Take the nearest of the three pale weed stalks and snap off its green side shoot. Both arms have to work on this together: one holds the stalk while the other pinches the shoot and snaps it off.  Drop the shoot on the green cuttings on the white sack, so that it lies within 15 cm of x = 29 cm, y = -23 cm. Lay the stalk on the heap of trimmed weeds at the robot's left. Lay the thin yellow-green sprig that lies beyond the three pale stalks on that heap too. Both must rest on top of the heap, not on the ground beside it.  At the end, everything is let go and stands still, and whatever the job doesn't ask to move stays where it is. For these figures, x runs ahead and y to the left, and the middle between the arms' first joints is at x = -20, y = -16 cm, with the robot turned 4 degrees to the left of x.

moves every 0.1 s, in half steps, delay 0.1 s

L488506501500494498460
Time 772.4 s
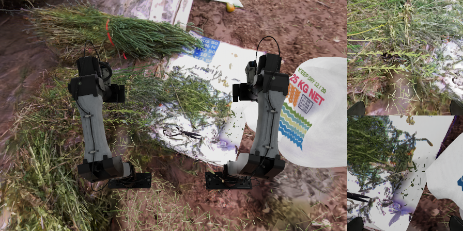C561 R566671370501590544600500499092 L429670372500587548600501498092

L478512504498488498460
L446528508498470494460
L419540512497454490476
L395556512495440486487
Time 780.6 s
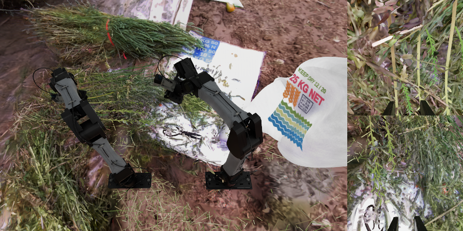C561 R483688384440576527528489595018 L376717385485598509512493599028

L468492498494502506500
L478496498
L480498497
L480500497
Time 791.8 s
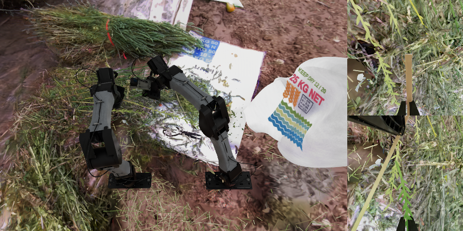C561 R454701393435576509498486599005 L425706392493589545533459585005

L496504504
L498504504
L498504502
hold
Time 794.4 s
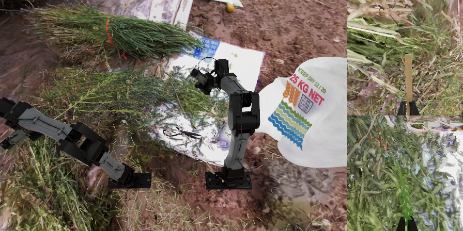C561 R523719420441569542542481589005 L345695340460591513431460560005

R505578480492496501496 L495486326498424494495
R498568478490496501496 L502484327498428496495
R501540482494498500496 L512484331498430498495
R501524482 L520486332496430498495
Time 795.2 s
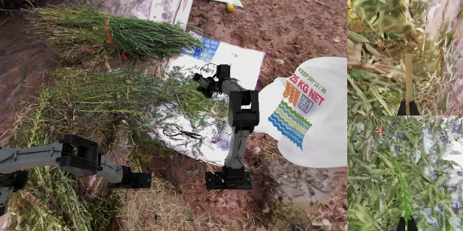C561 R525728421440569542542482589005 L345695283470594482405469493005

R499514486 L545558370501450482495
R499506492 L554576384505464480495
L554578420505478482495
L553584454507488479495
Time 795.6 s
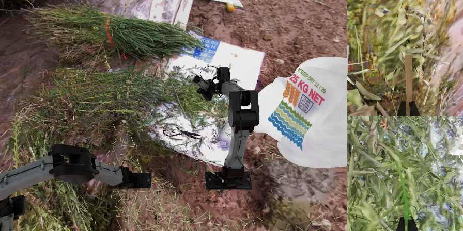C561 R525731419440569540542484590005 L350702260482595476410474466005

R498496500 L541570483509496481495
R500494500 L532554494507498483495
R500496500 L524538500505498488495
R500496500 L518528505503500490495
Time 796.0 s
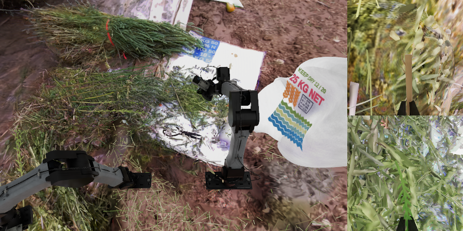C561 R525731418440570540542484590005 L355710255489597477410480461005

R500496500 L517524507503500492495
R500494500 L517522507503500492495
R500494500 L517524507503500492495
R500494500 L517524507503500492495
R500494500 L512518505504500494495
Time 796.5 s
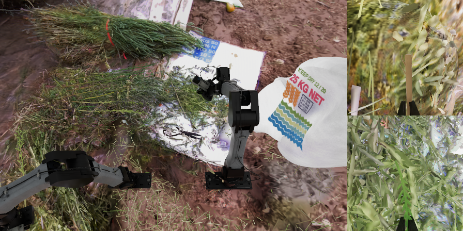C561 R525731418440570540542484590005 L356712255490597478410482461005

R500494502 L508508501
R500496500 L504504502
R500494502 L504504502
R500496502 L502504502
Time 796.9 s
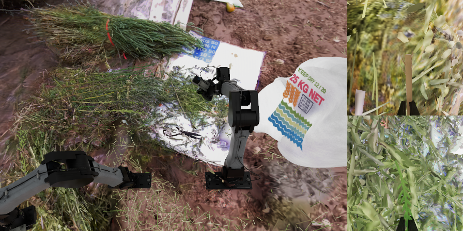C561 R525731418440570540542484590005 L357713255492597479409484461005

R498496502
R500496502
R500496502
R500496500
R500496502
R500496502
R500496500
R500496502
R500496500
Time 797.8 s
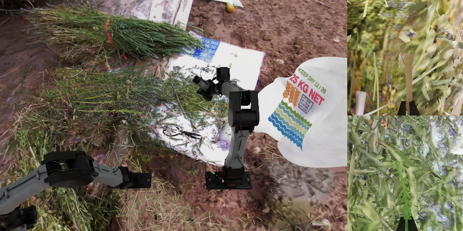C561 R525731418440569540542484590005 L357713255492598479409485461005

hold
hold
hold
R500500500500500500536 L500498500498500500516
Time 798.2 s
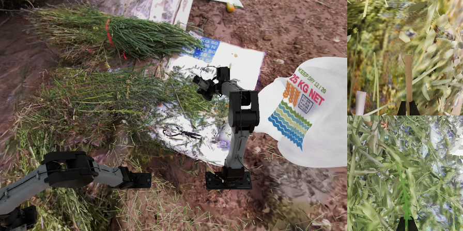C561 R525730418440569540542484590005 L357713255492598479409485461005

R500500500500500500536 L500498500498500500516
R500500500500500500522 L500498500500500500512
L506500502
L504500502
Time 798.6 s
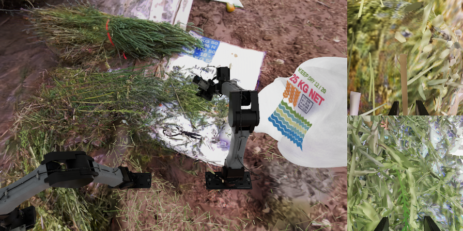C561 R525730418440569540542484590039 L356713255491597479410483461020

L504498502
R502488500 L504484504
R504474500 L505470508500502500500
R514438495 L499430518498506504500
R524406498 L492390527495508510500
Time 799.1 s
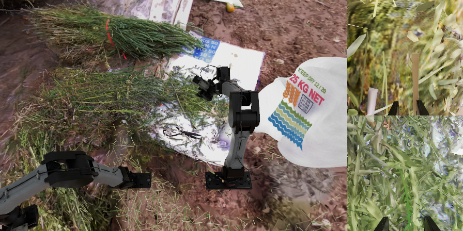C561 R525730416440571538541487590039 L360712257497598481409490461020

R536378495506514500500 L482382555493520519500
R541368489506526500500 L478394588494532523500
R546376473498534498500 L485412619498550526500
R552392466492542497500 L485424631500562530500
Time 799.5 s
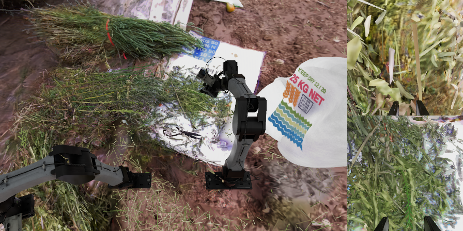C561 R530712412442570541546487588039 L360700267495598482405490471020

R558408466490546497500 L493438647504568530500
R560410468490546497500 L499456658506570524500
R551430478490540497500 L498464665508570522500
R540444493494532496500 L498466665508570522500
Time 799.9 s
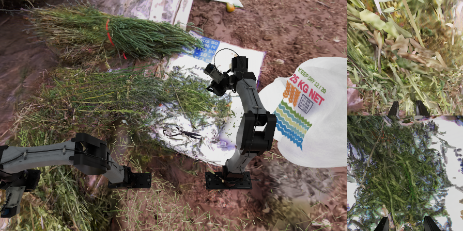C561 R537696403450573547562492578039 L360691290479597489402480505020

R526472504496522496500 L504466664508568524500
R521490509496516496500 L508468664508566524500
R517494511498512496500 L520478663510562521500
R515494511500508496500 L528486662509560517500
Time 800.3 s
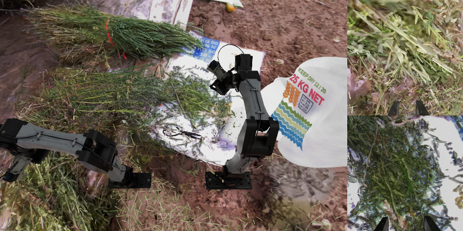C561 R539692401455574549568493573039 L361688318470595502413471540020

R513494511500508496500 L542498657509552511500
R513494511500508496500 L549504655509546507500
R511494511500506498500 L557516650508540503500
R507498508 L557524648508536499500
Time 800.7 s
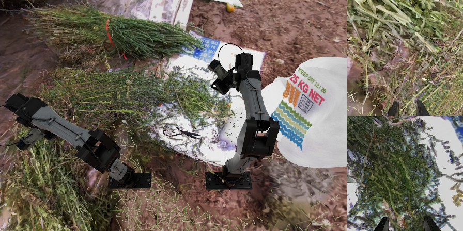C561 R540691402457575551569492572039 L369689344469594515432467565020

R504504506 L559536646506532498500
R500508502 L559542646506532496500
R500508502 L563540646506532496500
R498508502 L563538646506532496500
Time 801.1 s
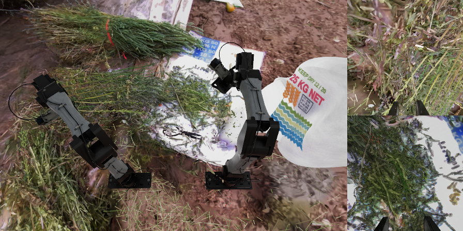C561 R541690402458574552570491571039 L379695368476594522448468579020

R498508502 L561530652510534497500
R498508502 L559518656514538499500
R500506502 L563518656514538499500
L567522656512538497500
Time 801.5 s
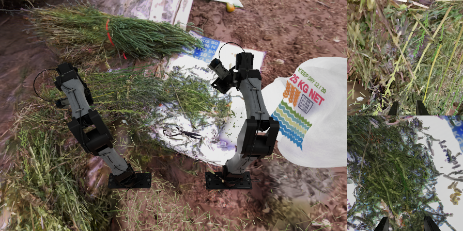C561 R541691403458575551570492571039 L390705390485596525464471589020

L566534642508530497500
L565540628504522498500
L551530597504512500500
L537516571506506502500
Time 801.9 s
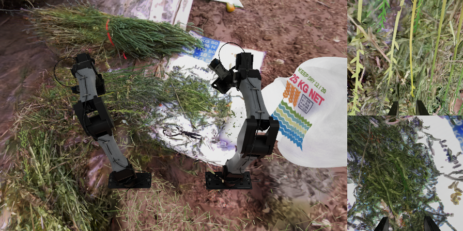C561 R541691403458575551570492571039 L401714409492596525478474594020

L517498543508500501500
L506486532510498503500
L502482528510498503500
L502482526510498503500
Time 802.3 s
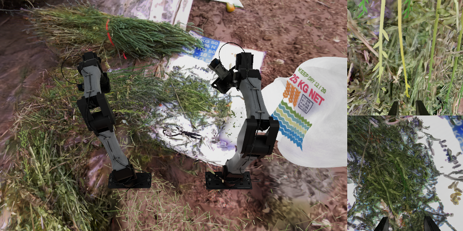C561 R541691403458575551570492571039 L404717413493597524480475595020

L502484526510498503500
L504486524508498503500
L503488520508498503500
L503492514
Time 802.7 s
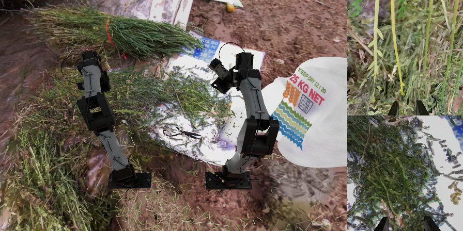C561 R541691403458575551570492571039 L404715415492596527480472594020

L500498506
hold
hold
hold
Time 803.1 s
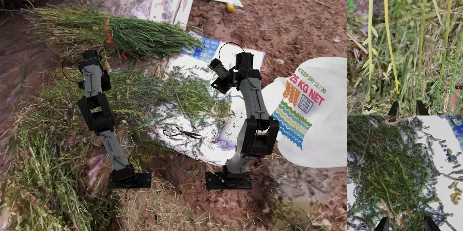C561 R541691403458575551570492571039 L404715416491596528479471593020

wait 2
L502514500496500498500
L502528500494498496500
L502546498490498495500
L502556496486500495500
L502552496488500495500
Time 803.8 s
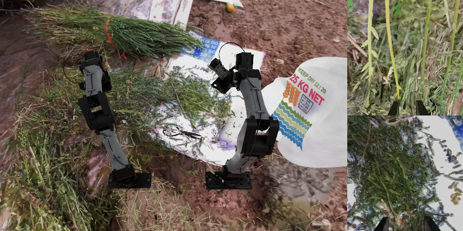C561 R541691403457575551570492571039 L404719417492596525478474594020

L502542496490500497500
L502530496492500497500
L502526496492500497500
L502520496494500498500
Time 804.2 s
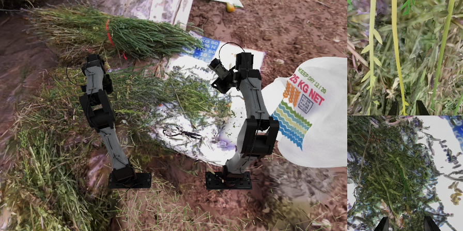C561 R541691403457575551570492571039 L404725416494598520478479595020

L502512496
L502506494
L502504496
L504504494
L502504494
L502504496
L502504496
L502504496
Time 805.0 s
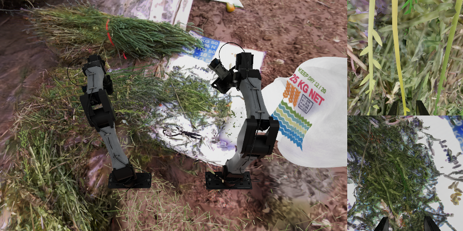C561 R541691403457575551570492571039 L404727416494598519478480596020

L502504498
L500504498
L500504498
hold
L500506498
L500510498
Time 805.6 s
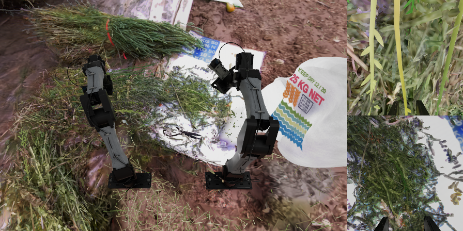C561 R541691403457575551570492571039 L404727416494598518478481596020

L500510498
L500510498
L502510498
L500510498
L500510498
L500510498
L502510496
L502506496
hold
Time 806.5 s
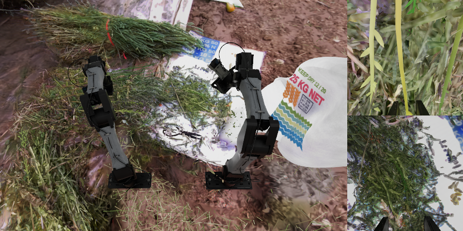C561 R541691403457575551570492571039 L405728416494598518478481596020

hold
L500506498
L500512498
L500510498
L500510498
L500510498
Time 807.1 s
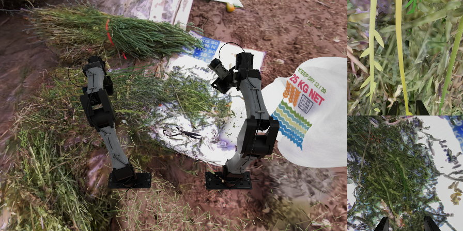C561 R541691403457575551570492571039 L405728416494598519478481596020

L500510498
L500510498
L500510498
L500510498
L500510498
L500512498498500498479
L500514498498500498479
L502516498498500498491
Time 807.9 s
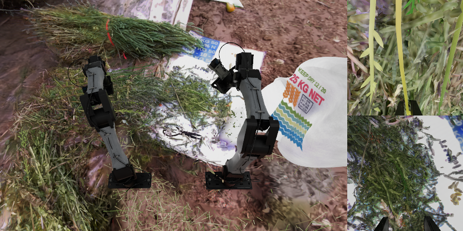C561 R541691403457575551570492571039 L404728416494598519479481596007

L502516500
L502516500
L502516500
L502516500
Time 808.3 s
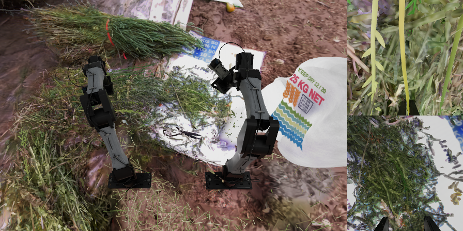C561 R541691403457575551570492571039 L404728416494598518478481596005

L502516500
L502516500
L502516500
L500500500502500498496
L502484500506500500496
L498438496516500503496
L493390492529500506496
L465362460531486508496
L437342436535474510496
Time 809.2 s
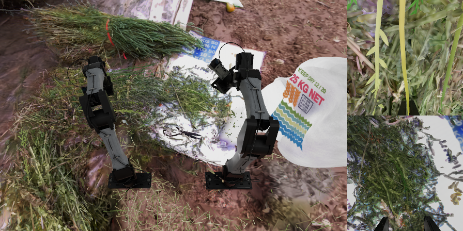C561 R541691403457575551570492571039 L405724414493597522479477595005

L405360405527454508496
L387390384516440505496
L386420370508438503496
L390432366506438502496
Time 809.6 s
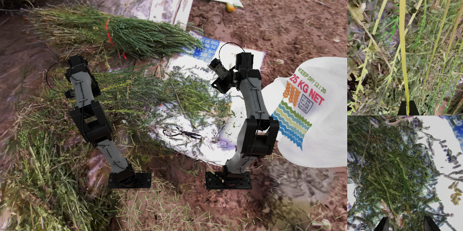C561 R541691403457575551570492571039 L391707400484594529459467585005

L396434359508440503496
L403432355508440505496
L419438345506440504496
L428444343506438504496
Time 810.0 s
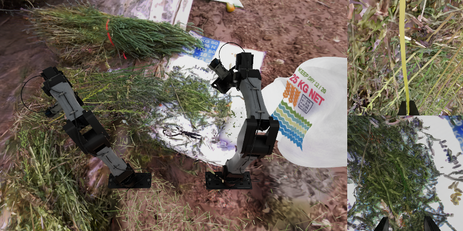C561 R541691403457575551570492571039 L374702378476595521433468567005

L444454336504438500496
L456462331504438500496
L469468328504438500496
L479472327502440500496
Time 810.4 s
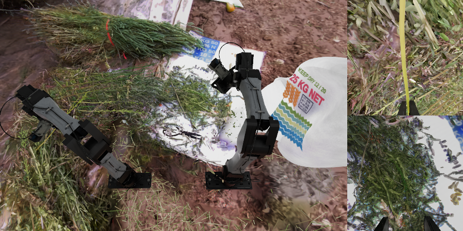C561 R541691403457575551570492571039 L363699352473596511414471541005

L485476327502440498496
L486480329502440498496
L488488334500436498496
L493494342500432496496
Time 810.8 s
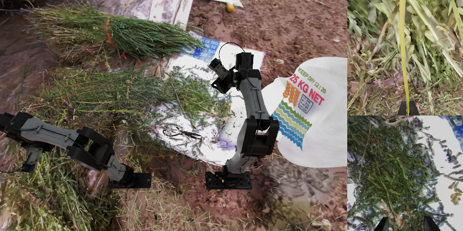C561 R541691403457575551570492571039 L359699323475597501404475509005

L499518354500442496496
L500542362502452496496
L505554399502466496496
L505550433502474496496
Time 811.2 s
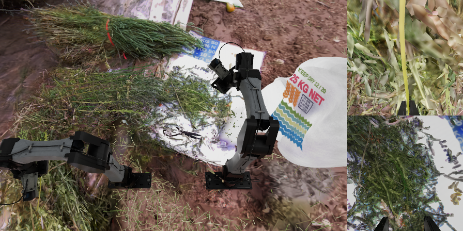C561 R541691403457575551570492571039 L357705299480598493405479478005

L505536464504484496496
L504526472502486498496
L503508480502490502496
L501498488502494502496
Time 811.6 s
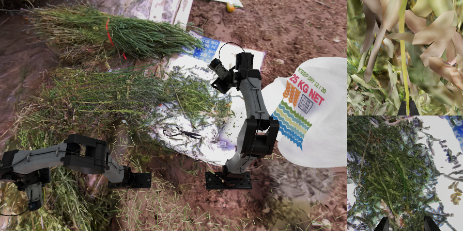C561 R541691403457575551570492571039 L358712293483598492406482470005

L501492490502494502496
L499492490502496504496
L499492490
L499492492
L500492496
